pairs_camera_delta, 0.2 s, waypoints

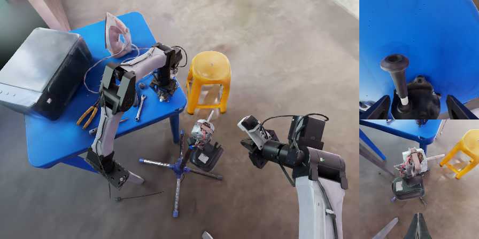R 211 77 597, -43 -9 90, 72 -63 28, 0. L -76 -127 899, -6 52 85, 90 41 -18, 75. Camera 803, 0 -39 -92

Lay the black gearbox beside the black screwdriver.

R: position x=+0 y=+0 z=+0 | L: position x=-1 y=-6 z=-17 rotation rx=+2.2 ry=+0.6 rz=-0.3 grip=+1
